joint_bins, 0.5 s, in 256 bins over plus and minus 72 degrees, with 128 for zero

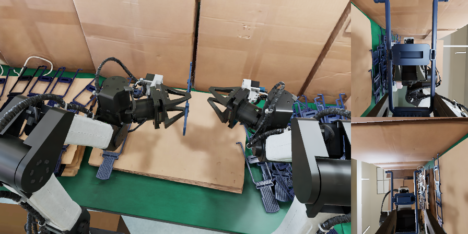R joints 6 102 38 60 -55 89, 389 -53 173, 49 87 -4, -5 -2 -100, 37. L joints -12 92 32 55 54 -85, 339 16 185, 40 -91 -6, 1 -5 100, 55. Camera -111 -32 728, 59 10 -80, 16 -99 0

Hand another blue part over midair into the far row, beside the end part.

110 114 153 21 114 33 51 131 124 151 56 121 177 119
